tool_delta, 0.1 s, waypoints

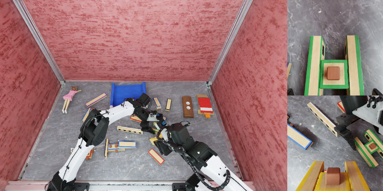R 85 723 320, -46 71 53, 79 6 61, 63. L 76 861 465, 67 71 -24, -35 1 -94, 89. Camera 893, 0 77 64, 100 0 0

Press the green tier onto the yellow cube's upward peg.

R500500500500500499460 L498502500500500498501
